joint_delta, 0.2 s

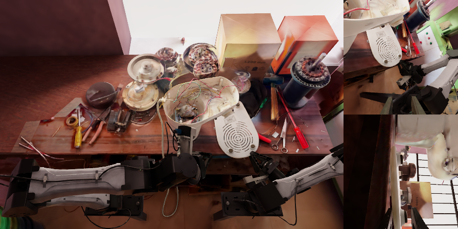R joints -68 157 48 -80 -70 76, 189 -292 21, 75 66 6, -10 3 99, 26. L joints -81 60 42 -15 -22 -64, 114 -69 232, 49 -70 -51, -30 -69 66, 27. Camera -93 20 858, 50 2 -87, 0 -100 -2

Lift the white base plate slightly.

R522498496503483482501 L500500500500500500499
